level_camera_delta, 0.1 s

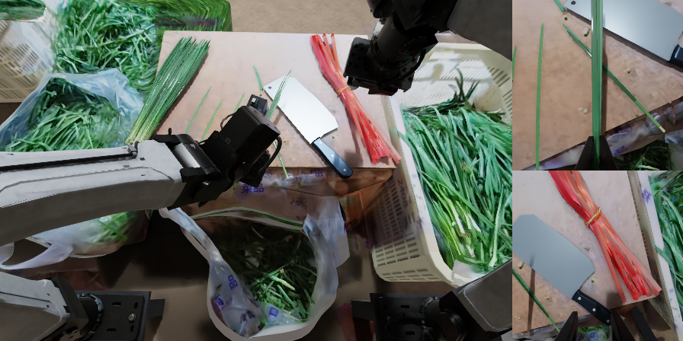R 201 401 353, 5 95 30, 96 4 -29, 32. L -11 500 262, 22 79 57, 92 3 -40, 7. Camera 561, 0 91 41, 100 0 0

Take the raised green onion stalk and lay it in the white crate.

R464486507509508499499 L546474508517494490497
